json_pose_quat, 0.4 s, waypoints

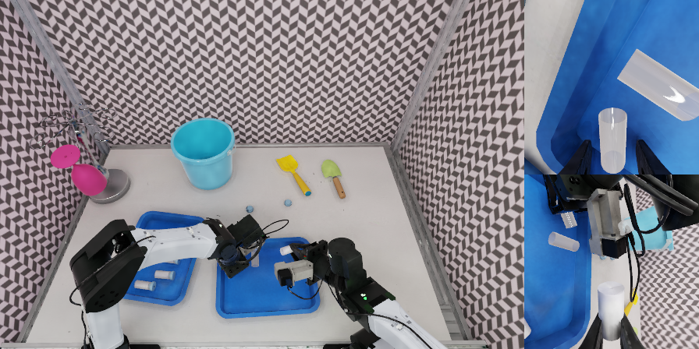R 238 -138 131, 66 61 -43, 52 4 85, 16. L 253 34 20, 25 -1 -97, -81 -55 -20, 41. Camera -124 -63 881, 64 1 -77, 0 -100 -1
{"right": {"position": [0.238, -0.138, 0.131], "rotation": [0.128, 0.463, 0.708, 0.517], "gripper": 0.016}, "left": {"position": [0.253, 0.034, 0.020], "rotation": [0.056, -0.874, 0.469, -0.112], "gripper": 0.041}}

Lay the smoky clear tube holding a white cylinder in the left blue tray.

{"right": {"gripper": 0.013}, "left": {"position": [0.252, 0.034, 0.020], "rotation": [0.056, -0.873, 0.471, -0.112], "gripper": 0.017}}
